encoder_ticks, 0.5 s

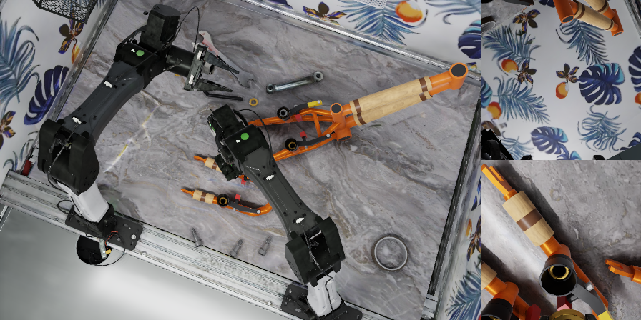R joints 52 117 105 -72 0 -2, 259 24 116, 5 8 -100, 81 -59 -1, 24. L joints -7 103 88 -28 76 -106, 396 94 281, 6 -98 -18, 86 -4 50, 39. Camera 15 -73 1181, 23 8 -97, 35 -94 0
2638,3380,3243,1225,2050,2021,24,1972,3225,3044,1731,2907,843,39

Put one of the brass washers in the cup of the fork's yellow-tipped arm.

2646,3411,3274,1212,2059,2030,20,1968,3223,3043,1726,2914,845,40
